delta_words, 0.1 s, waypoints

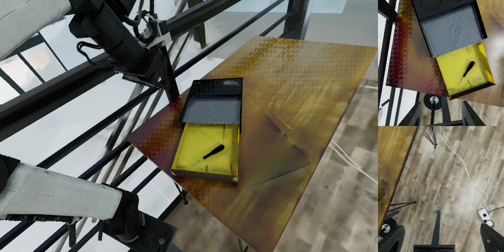R 475 163 105, 17 88 44, 92 1 -38, 94. L -121 216 373, 22 92 32, 85 -2 -53, 49. Camera 473, -14 70 70, 98 20 0

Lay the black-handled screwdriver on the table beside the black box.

L right 64 down 60 near 13 tipaway 2 cw 13 close 1
